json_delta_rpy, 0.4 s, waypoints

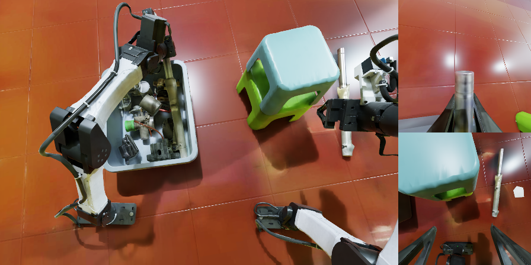R 274 -352 311, 45 1 -89, 1 -100 -1, 92. L 579 122 157, 73 -5 -68, 13 -97 21, 26. Camera 90 -24 784, 26 2 -97, 2 -100 -2

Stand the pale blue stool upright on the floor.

{"left": {"position": {"x": -4.8, "y": 20.5, "z": 0.1}, "rotation": {"roll": 2.4, "pitch": 0.4, "yaw": 3.2}, "grip": 0.00}}
